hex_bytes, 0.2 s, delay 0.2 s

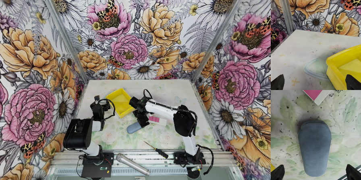R 35 828 375, -10 99 -7, 47 -1 -88, 93. L -280 780 527, -19 25 95, 98 -2 20, 93. Camera 902, 0 77 64, 100 0 0

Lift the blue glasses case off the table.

7DF7F98EC8048057E61F8800800800800800800000
